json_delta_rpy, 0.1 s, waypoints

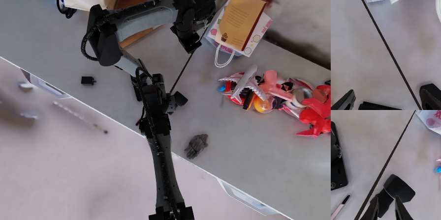R 100 172 142, 38 52 -76, 92 -28 27, 25. L 244 362 170, 20 5 -98, 28 -96 0, 90. Camera 47 3 812, 5 16 -99, 96 -28 0

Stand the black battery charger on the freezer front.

{"right": {"position": {"x": -2.6, "y": -25.9, "z": -20.2}, "rotation": {"roll": -19.0, "pitch": -9.1, "yaw": 21.9}, "grip": 0.39}, "left": {"position": {"x": -0.1, "y": 0.1, "z": 0.0}, "rotation": {"roll": 0.1, "pitch": 0.0, "yaw": 0.5}, "grip": 0.98}}
